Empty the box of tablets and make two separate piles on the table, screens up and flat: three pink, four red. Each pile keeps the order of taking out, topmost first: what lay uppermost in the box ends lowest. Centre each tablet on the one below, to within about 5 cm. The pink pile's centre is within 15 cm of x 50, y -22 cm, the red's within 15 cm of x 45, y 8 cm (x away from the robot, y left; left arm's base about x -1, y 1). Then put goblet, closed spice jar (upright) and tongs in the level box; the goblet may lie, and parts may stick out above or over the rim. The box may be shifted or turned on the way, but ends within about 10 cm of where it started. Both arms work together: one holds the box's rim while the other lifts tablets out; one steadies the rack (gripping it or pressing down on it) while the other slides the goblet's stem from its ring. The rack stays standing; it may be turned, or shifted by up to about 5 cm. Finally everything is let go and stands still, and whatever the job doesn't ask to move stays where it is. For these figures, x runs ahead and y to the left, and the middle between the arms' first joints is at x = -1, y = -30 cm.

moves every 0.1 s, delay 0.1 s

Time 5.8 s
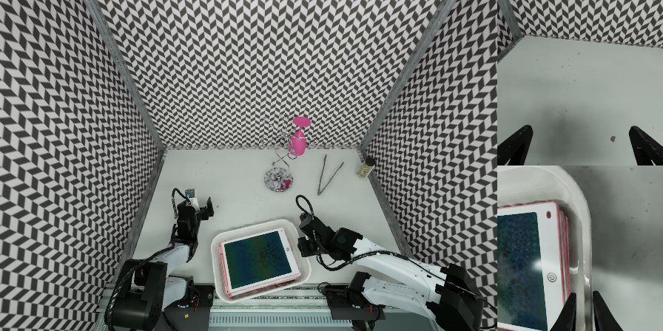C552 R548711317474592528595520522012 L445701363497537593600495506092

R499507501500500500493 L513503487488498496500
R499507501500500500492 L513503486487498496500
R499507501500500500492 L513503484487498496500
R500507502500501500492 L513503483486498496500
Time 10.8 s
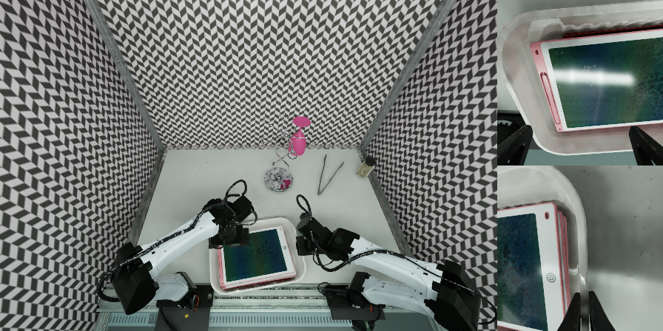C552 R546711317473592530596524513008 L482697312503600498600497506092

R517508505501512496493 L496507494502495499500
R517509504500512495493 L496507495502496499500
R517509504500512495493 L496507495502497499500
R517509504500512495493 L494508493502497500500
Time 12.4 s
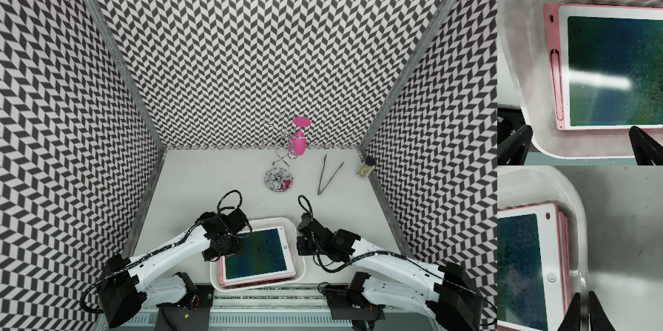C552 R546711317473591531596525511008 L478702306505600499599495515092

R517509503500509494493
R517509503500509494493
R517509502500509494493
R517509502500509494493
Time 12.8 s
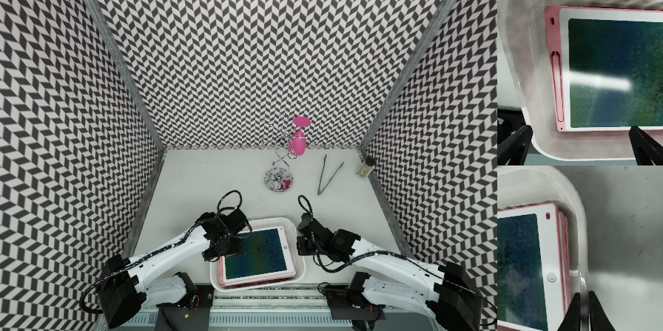C552 R546711317473591531596525511008 L478702307504600501599496515092

R517509502500509494493
R517509503500509494493 L500511504499501500500
R517509503500509494493 L501521507
R517509503500509494493 L501520507499502500500
R517509502500509494493 L502520508
R517509502500509494493 L504517509501503498500
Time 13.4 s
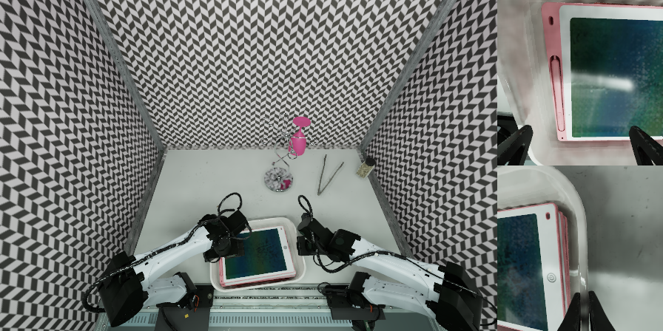C552 R546711317473591531596525511007 L477707307503600500599497514092

R517509503500509494493 L503518509
R517509503500509494493 L503515507
R517509503500509494493 L503512506
R517509502500509494493 L503511505
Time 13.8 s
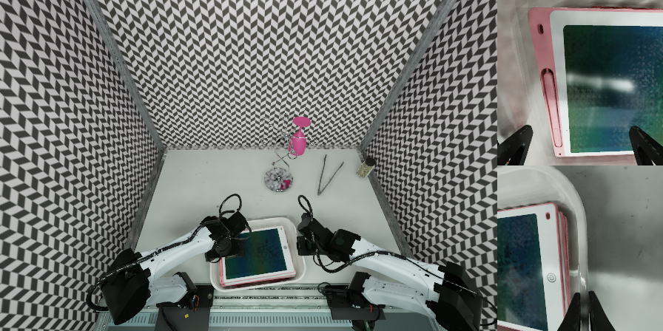C552 R546711317473591531596525511007 L478712308504600500599496513092

R517509502500509494493 L501511504
R517509503500509494493 L501512503
R517509503500509494493 L500511503
R517509503500509494493 L501511503
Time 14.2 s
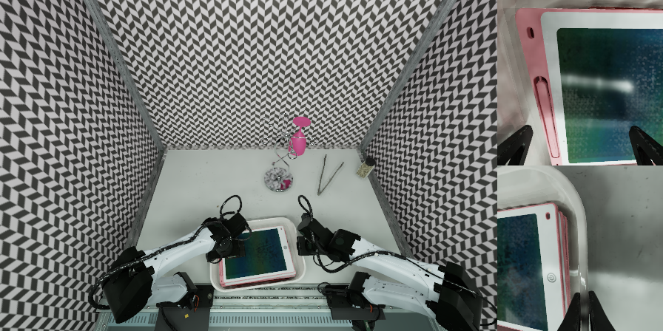C552 R546711317473591531596525511007 L478715309505600501599495513092

R517509502500509494493 L501508503
R517509502500509494493 L500505503
R517509503500509494493 L500503502
R517509503500509494493 L499503501
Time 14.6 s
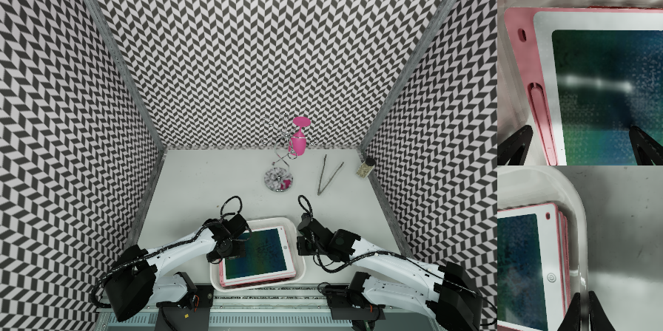C552 R546711317473591531596525511007 L478717309505600501599495512092

R517509503500509494493 L499503501
R517509502500509494493 L499503501
R517509503500509494493 L499502501
R517509502500509494493
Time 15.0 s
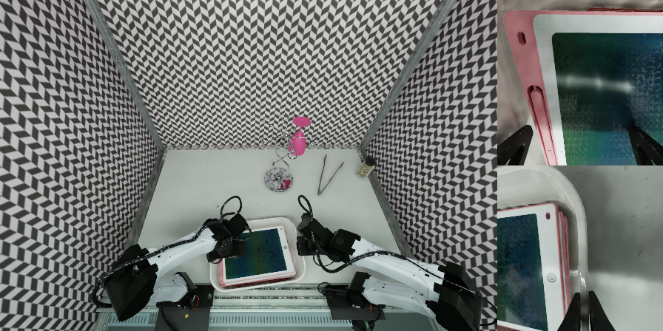C552 R546711317473591531596525511007 L478717310505600501599495512092

R517509503500509494493
R517509503500509494493
R517509503500509494493
R517509503500509494493
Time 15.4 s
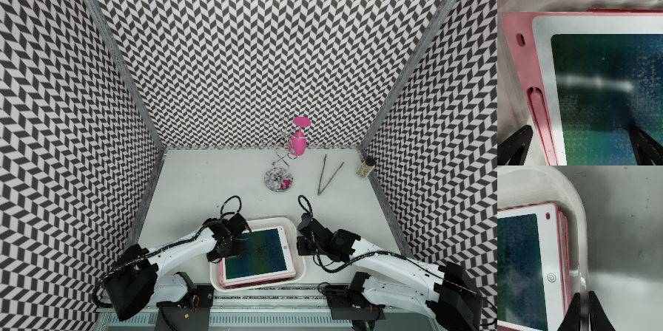C552 R546711317473591531596525511007 L478717310505600501599495512092

R517509502500509494493
R517509503500509494493 L499500499499500501500
R517509503500509494493 L498499498498500502500
R517509503500509494493 L501498499499499501500
R517509502500509494493 L503497501
R517509503500509494493 L505497501
R517509503500509494493 L507497501
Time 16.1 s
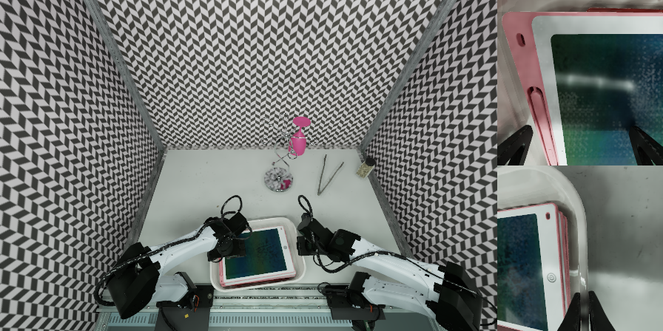C552 R546711317473591531596525511007 L478717310504600499599496512092

R517509502500509494493 L510497500501505498500
R517509502500509494493 L512497499501512496500
R517509503500509494493 L514496496501518494500
R517509503500509494493 L515495493501521493500
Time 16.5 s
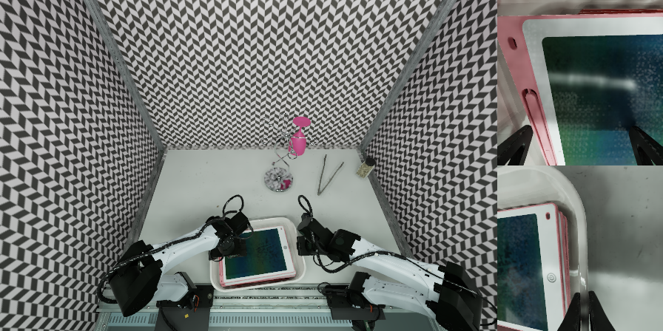C552 R546711317473591531596525511007 L479717310504600499600496508092

R517509503500509494493 L516494491500522492500
R517509502500509494493 L516494491500522491500
R517509503500509494493 L515494493500518491500
R517509502500509494493 L516493493500518490500
